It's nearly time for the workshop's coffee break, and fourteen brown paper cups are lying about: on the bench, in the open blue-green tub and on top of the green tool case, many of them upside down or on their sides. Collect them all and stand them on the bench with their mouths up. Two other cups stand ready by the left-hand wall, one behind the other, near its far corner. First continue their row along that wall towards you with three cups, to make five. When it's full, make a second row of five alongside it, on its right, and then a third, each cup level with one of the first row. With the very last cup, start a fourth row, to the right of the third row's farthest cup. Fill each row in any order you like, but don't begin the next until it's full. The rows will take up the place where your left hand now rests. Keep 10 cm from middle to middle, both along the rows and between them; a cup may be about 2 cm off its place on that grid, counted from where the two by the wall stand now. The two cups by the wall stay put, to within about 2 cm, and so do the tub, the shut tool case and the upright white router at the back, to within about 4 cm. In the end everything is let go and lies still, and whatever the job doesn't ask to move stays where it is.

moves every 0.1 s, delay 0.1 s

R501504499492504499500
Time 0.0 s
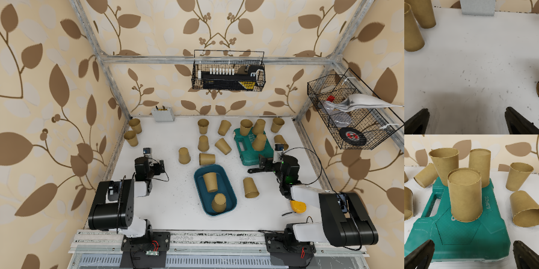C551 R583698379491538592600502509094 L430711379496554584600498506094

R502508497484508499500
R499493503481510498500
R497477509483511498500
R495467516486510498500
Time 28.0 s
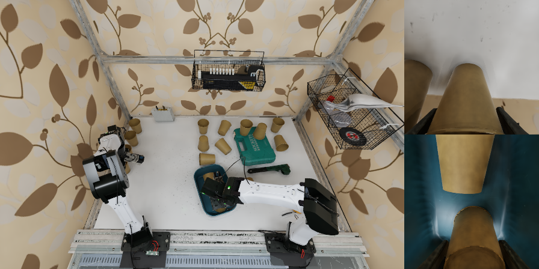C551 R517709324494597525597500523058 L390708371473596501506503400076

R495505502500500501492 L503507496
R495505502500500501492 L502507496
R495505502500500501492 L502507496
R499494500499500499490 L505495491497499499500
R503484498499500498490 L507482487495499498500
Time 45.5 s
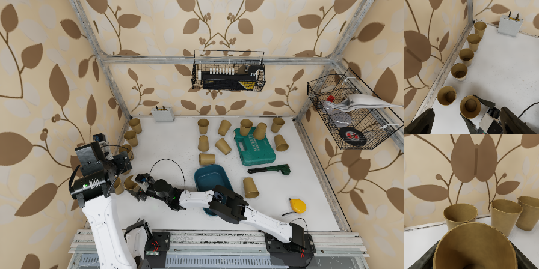C551 R411702343405501532532500595069 L414648344477568570595500532083

R502507501 L537515527497528496510
R501504501 L539518529497530495507
R501504501501500501514 L543520531498532494500
R501504501500500500514 L545521531499533493500
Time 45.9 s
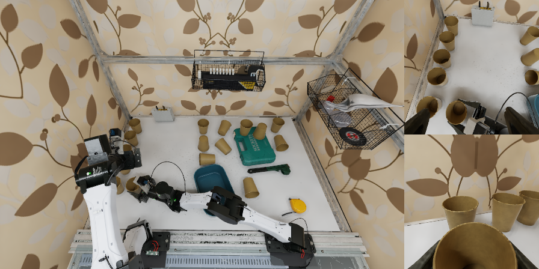C551 R411706343405499532532500595071 L424653352499572570600496506093

R501503501500500500511 L548524531499534493500
L550523530501535492500
R505491498 L551525530502536491500
R509482497501500502500 L552526529503536491500
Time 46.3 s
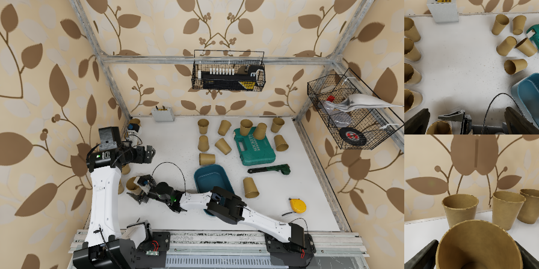C551 R412707343405500532532500595082 L437660362526573563596488475093

R517476495501501500500 L553527527504536490500
R522458496501502501500 L554526525505536489500
R529435495502504502500 L552526523506535488500
R534425494503506501500 L552526520507535487500
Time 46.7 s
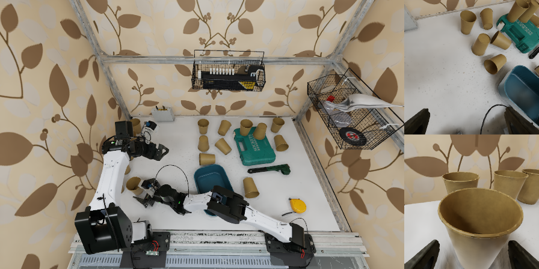C551 R418714340406510532532500595082 L451669372552569551581479446093

R543424494505507502500 L551525517509534487500
R550428493506506504500 L550523515511534486500
R558440491506504505500 L548521512513533486500
R562447489505501506500 L546520511514531486500
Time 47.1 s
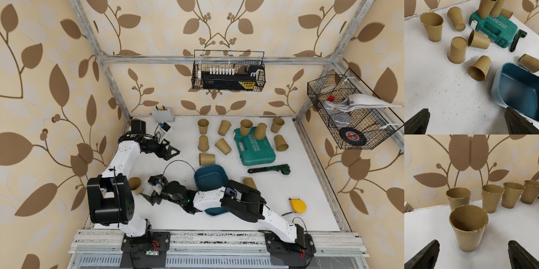C551 R432698338408513536537499593082 L465680379572560533558473423093

R566452491505499507500 L544517509516529486500
R567450492505497509500 L542517506517528486500
R568450496505496512500 L538517504516525487500
R567452495505495513500 L536518503515523487500
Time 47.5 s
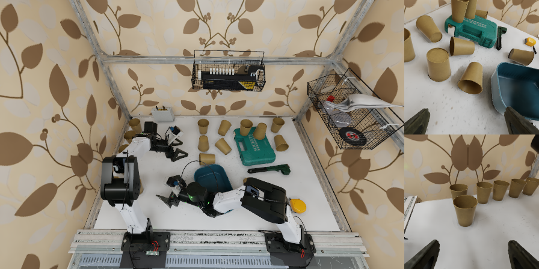C551 R453692334408514536536498593082 L477689383585549518532478408093

R562457494505494513500 L532518502512518489500
R559462492504493512500 L530518502510515491500
R550466494504495511500 L526517500506510494500
R545471495503496509500 L523516499503507496500
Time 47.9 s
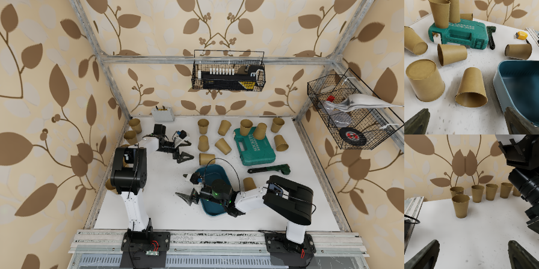C551 R474686334406508534534500594082 L485696385591541509516486402093

R531475496503498508500 L517512495500505497500
R522479497503499506500 L513512492497504497500
R512482497503499505500 L509511490495503498500
R508484497502499505500 L507509489495502498500
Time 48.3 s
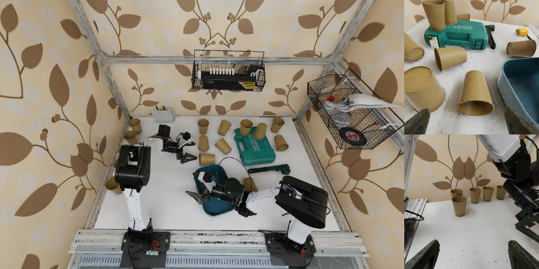C551 R483683334406505533533500594082 L489699386591540508512491401093

R506485497502500504500 L506508489494502498500
R506485497502500504500 L505508488494502498500
R506486497502500504500 L505508488493502498500
R506486497502500504500 L505508487493502498500
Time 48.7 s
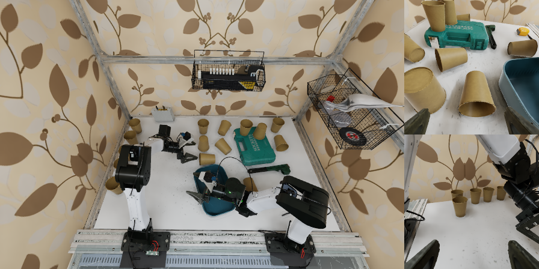C551 R483682334406504533533501595082 L489699387592539508512492401093

R505487498502500504500 L505508488494502498500
R502490499502500503500 L503506491495502498500
R501496499 L501503495497501499500
L500500498
